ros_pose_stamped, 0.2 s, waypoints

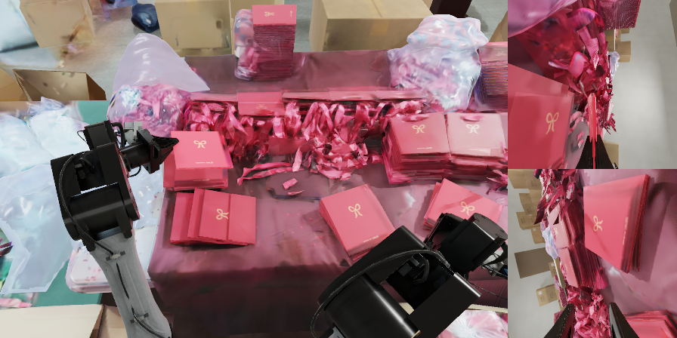R 247 -431 124, 73 -52 -45, -34 29 -89, 34. L 536 179 118, 61 -76 -22, 9 -21 97, 4. Camera -114 1 749, 65 -3 -76, -5 -100 0
right_pose: {position: {x: 0.2469, y: -0.4315, z: 0.1236}, orientation: {x: -0.377, y: 0.762, z: -0.464, w: 0.249}}
right_gripper: {position: 0.0336}
left_pose: {position: {x: 0.5356, y: 0.1787, z: 0.1176}, orientation: {x: 0.743, y: 0.239, z: 0.225, w: 0.583}}
left_gripper: {position: 0.0038}

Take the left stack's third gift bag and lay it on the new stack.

right_pose: {position: {x: 0.2547, y: -0.3936, z: 0.1292}, orientation: {x: -0.423, y: 0.728, z: -0.462, w: 0.279}}
right_gripper: {position: 0.0338}
left_pose: {position: {x: 0.5201, y: 0.1473, z: 0.1328}, orientation: {x: 0.724, y: 0.284, z: 0.181, w: 0.602}}
left_gripper: {position: 0.0000}
